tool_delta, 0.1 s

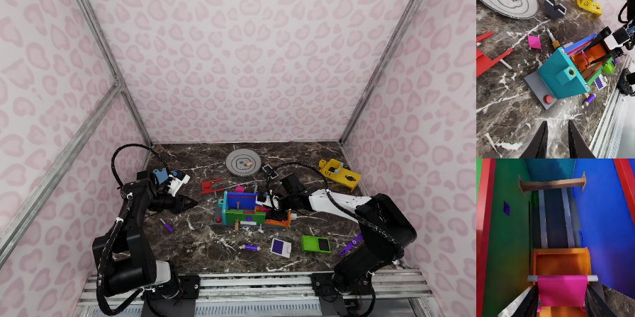R 117 815 405, -62 78 9, 14 0 99, 42. L -175 707 390, 77 58 26, 60 -55 -57, 23. Camera 874, 0 75 66, 100 0 0

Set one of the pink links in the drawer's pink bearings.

R491499506501497502458 L500500500500500500501
